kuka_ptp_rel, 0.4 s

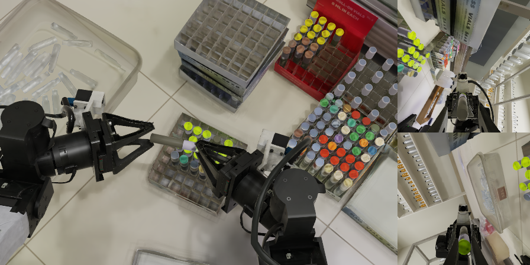R joints 17 67 27 24 -40 98, 291 -11 209, 51 84 -20, -36 0 -93, 13. L joints 3 65 29 12 61 -87, 292 83 211, 50 -84 -19, 35 0 94, 35. Camera 52 -58 970, 33 7 -94, 22 -98 0

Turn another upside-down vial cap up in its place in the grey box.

R: PTP_REL {A1 0.09, A2 0.36, A3 3.46, A4 -6.61, A5 -0.26, A6 -7.15}
R: GRIP(0.0)
L: PTP_REL {A1 3.79, A2 -1.94, A3 -0.69, A4 -1.63, A5 0.33, A6 0.38}
L: GRIP(35.8)
